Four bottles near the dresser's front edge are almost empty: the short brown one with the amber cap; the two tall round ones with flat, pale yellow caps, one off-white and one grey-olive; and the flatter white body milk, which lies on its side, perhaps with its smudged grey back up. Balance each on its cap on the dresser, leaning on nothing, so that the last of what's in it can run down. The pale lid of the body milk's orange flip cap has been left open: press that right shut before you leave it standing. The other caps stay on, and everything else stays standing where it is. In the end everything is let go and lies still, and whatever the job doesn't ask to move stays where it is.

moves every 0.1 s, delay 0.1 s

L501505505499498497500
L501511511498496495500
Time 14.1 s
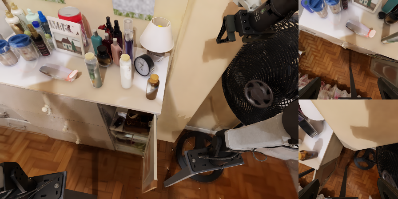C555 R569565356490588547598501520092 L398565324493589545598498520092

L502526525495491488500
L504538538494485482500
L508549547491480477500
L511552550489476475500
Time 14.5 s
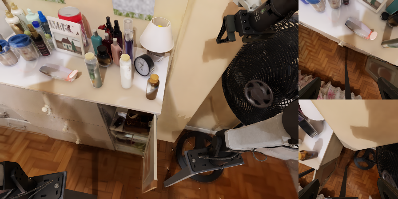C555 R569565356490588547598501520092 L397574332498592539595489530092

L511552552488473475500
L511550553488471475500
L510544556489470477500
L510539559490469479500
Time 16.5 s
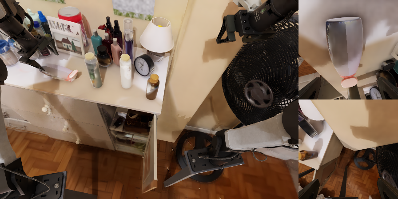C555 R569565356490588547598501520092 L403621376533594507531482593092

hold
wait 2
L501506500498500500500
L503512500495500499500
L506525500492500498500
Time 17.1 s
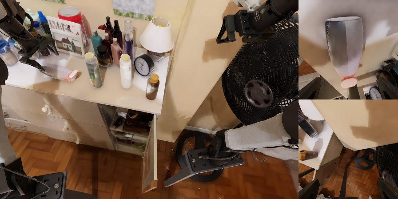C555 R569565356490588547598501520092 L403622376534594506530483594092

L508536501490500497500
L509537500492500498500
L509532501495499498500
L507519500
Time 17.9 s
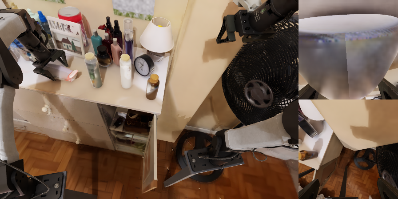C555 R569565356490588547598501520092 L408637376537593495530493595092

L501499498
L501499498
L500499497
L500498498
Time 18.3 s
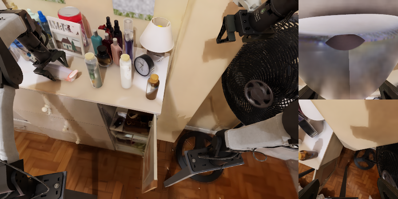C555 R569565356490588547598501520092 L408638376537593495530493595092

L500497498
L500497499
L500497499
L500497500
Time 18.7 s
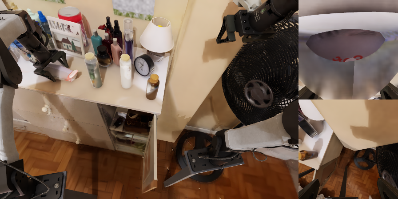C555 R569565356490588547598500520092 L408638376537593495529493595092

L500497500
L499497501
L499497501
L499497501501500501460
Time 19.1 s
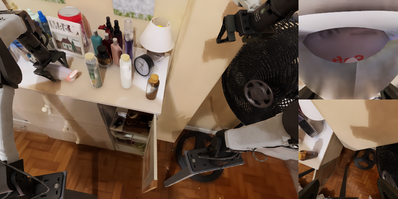C555 R569565356490588547598500520092 L408638376537593495529494595092

L499497501501500501460
L499497500501500501460
L499497501501500501460
L499497501501501501460
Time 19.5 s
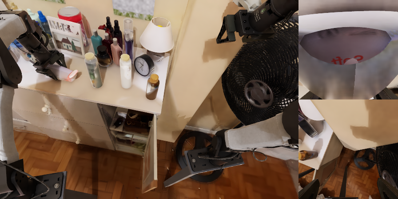C555 R569565356490588547598500520092 L408638375537593495529494595070

L499497501501501501460
L499489501
L499482501
L499468503508502502490
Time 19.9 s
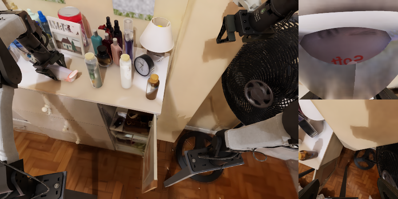C555 R569565356490588547598500520092 L408637375537593493529495595070

L498459506515504504490
L497457500524507508490
L497459496531510512490
L497467490534512515490
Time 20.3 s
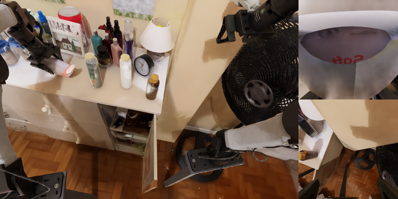C555 R569565356490588547598500520092 L407627377531594512533478592070

L496476487532513517490
L495484489530514521490
L494487493528513524490
L493485499527512527490
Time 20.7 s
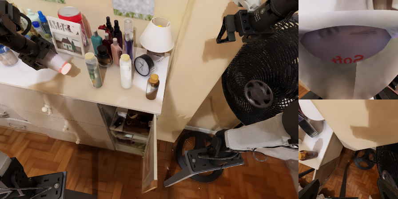C555 R569565356490588547598500520092 L406617375516585550549449571070

L492482504526511530490
L489481510524509534490
L488482514521506536490
L487486516517503536490
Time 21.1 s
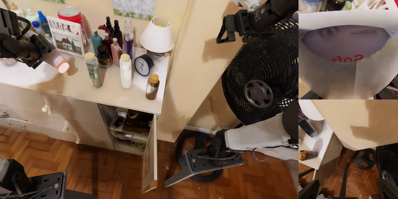C555 R569565356490588547598500520092 L404609379500565576572447546070

L486490516515500534490
L485494516512497532490
L485502515509496529490
L487515513505494526490
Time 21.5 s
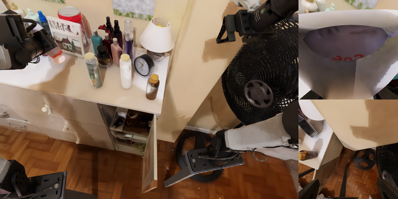C555 R569565356490588547598500520092 L402600386483540590587463533070

L488526512502493523490
L489529511501492521490
L490528511502492520490
L490528509501492518490
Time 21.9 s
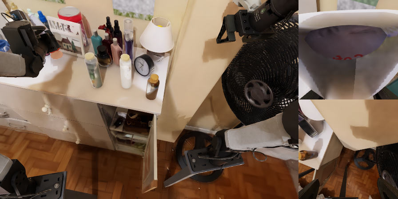C555 R569565356490588547598500520092 L400600391471523593591478534070

L491530508500491516490
L492530507500491514490
L492529507500491513490
L492528508500491513490
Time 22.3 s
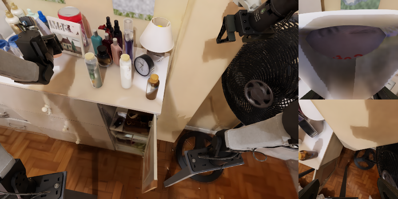C555 R569565356490588547598500520092 L398603393461511592591488540070

L493526509501491512490
L493523511501491512490
L494519513503491511490
L494515512503491510490
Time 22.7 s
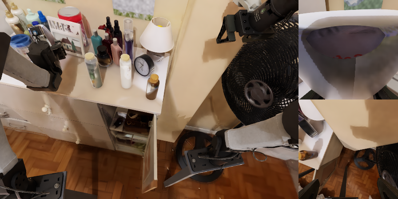C555 R569565356490588547598500520092 L397609394454502589588495546070

L495516511502492509490
L496514508500494506490
L497511507499496504490
L497508506499498503490
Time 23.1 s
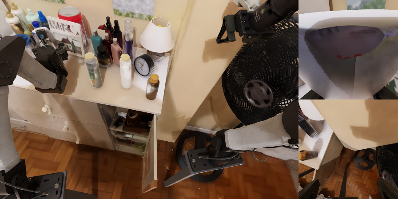C555 R569565356490588547598500520092 L396611396448496585586500552070

L498507506
L499507506
L499508506
L499508505
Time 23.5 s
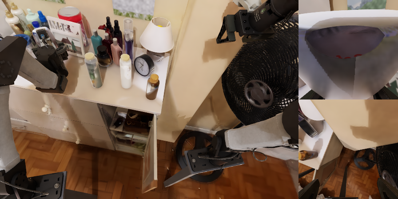C555 R569565356490588547598500520092 L396611397447495585585501553070

L499505503
hold
hold
hold
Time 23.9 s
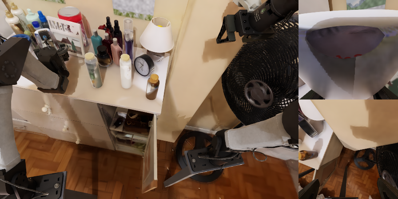C555 R569565356490588547598500520092 L396613398447496585585502553070

hold
hold
L501507497
L503513495500499501490
L505517492
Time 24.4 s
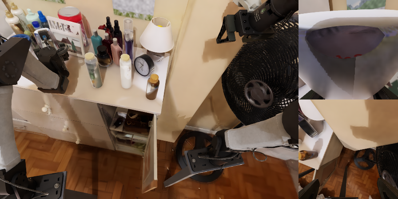C555 R569565356490588547598500520092 L396612397447494585585501553070

L509518489497499500490
L512514485497500500490
L513515482496500500490
L511517481492500498490
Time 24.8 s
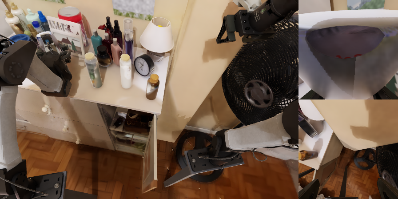C555 R569565356490588547598500520092 L398615395447492584584501554070

L510515482490500496490
L508514484486500492490
L508517486482500488490
L505520488480501484490
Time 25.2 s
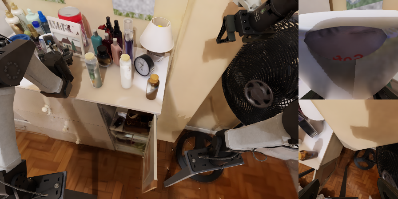C555 R569565356490588547598500520092 L400616393446501584584503554070

L504523488479501482490
L503524491480501481490
L501526495481501481490
L501530497484501483490
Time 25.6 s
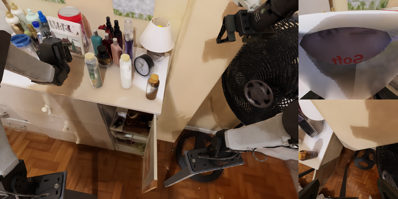C555 R569565356490588547598500520092 L400617393447527580584502555070

L501533497486502484490
L504533494489503488490
L506532492492504491490
L506523492497502496490
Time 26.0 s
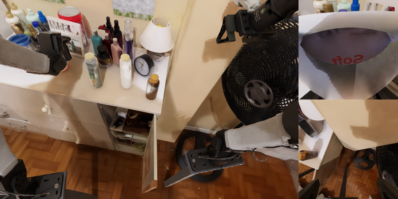C555 R569565356490588547598500520092 L400621394451542576584499554070

L503517490499501499490
L503512486502500502490
L503509483504499505490
L502511484501499505490
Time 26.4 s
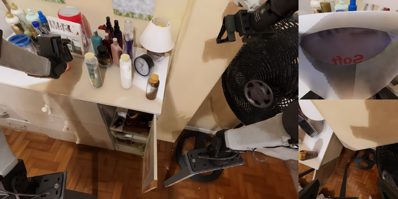C555 R569565356490588547598500520092 L401621394453537580585494553070

L502515486496499504490
L501516488494499503490
L500514489495499502490
L500513489495499501490
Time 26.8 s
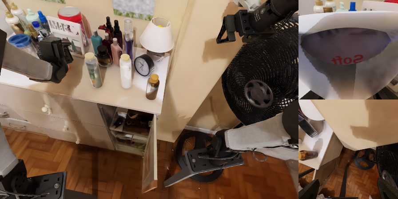C555 R569565356490588547598500520092 L401620393451533581585495553070

L500514489496499501490
L501511491496499501490
L501508494
L500504497
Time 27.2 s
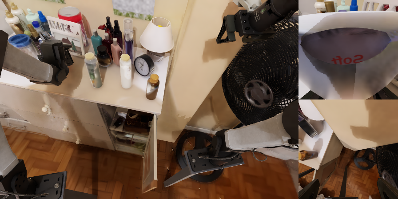C555 R569565356490588547598500520092 L401623391450535580584497554070

L500504497
L500504498
L500504498
L500504498
L500504498
L500503498
L500503498
L500503498
L500503498
L500503498
L500502499
L500502499
L500502499
L500502499
L500502500
L500502500
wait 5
L500502500500501500523
